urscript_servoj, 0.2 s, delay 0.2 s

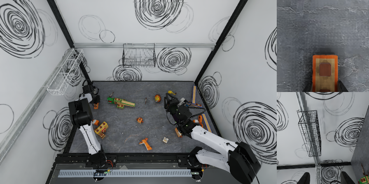R joints 34 64 31 33 20 95, 342 -135 270, 96 26 0, -2 7 -100, 42. L joints 18 123 83 -22 5 10, 487 444 20, 50 6 -87, 11 -99 0, 31. Camera -126 65 886, 64 -1 -77, 0 -100 1
servoj([0.6008, 1.1221, 0.5495, 0.5704, 0.3431, 1.6513]) # right
rq_move(139) # right
servoj([0.3120, 2.1384, 1.4553, -0.3759, 0.0917, 0.1694]) # left
rq_move(168) # left

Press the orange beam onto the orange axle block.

rq_move(136) # right
servoj([0.3106, 2.1096, 1.4882, -0.4625, 0.0904, 0.1680]) # left
rq_move(205) # left
